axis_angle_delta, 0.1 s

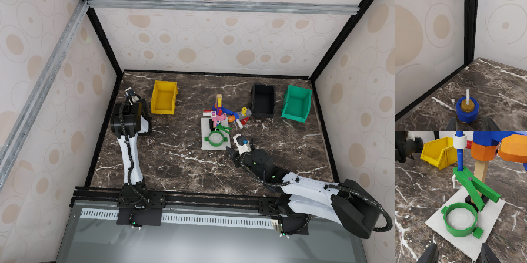R 229 -77 128, 73 59 -35, 63 -78 1, 42. L 521 441 53, 81 57 -11, 58 -82 2, 26. Camera -156 48 978, 46 3 -89, 5 -100 0

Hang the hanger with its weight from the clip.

right rotation: 0.77 -0.64 0.00 0.1; gripper: 4.2
left position: -0.1 0.0 -0.3; rotation: 0.45 0.48 -0.75 0.3; gripper: 2.7
